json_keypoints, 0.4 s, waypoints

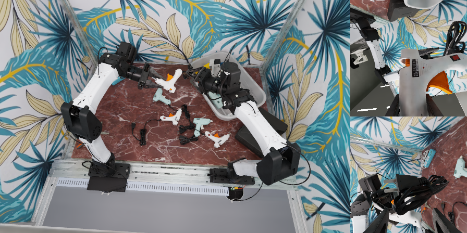R 340 -70 346, 55 80 -25, 5 -33 -94, 58. L 299 50 347, -15 -95 -27, 91 -24 35, 29. Camera -188 -31 951, 48 2 -88, 5 -100 0
{"right": {"points": [274.0, -165.9, 375.9, 337.8, -57.2, 382.4, 341.5, -82.9, 309.0]}, "left": {"points": [317.5, 163.7, 378.5, 321.5, 43.6, 355.1, 277.0, 55.5, 338.0]}}

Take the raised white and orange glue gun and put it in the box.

{"right": {"points": [274.4, -154.5, 382.8, 338.6, -47.9, 360.8, 331.2, -86.7, 292.6]}, "left": {"points": [319.3, 163.2, 376.5, 310.1, 46.6, 347.9, 291.9, 51.4, 341.1]}}
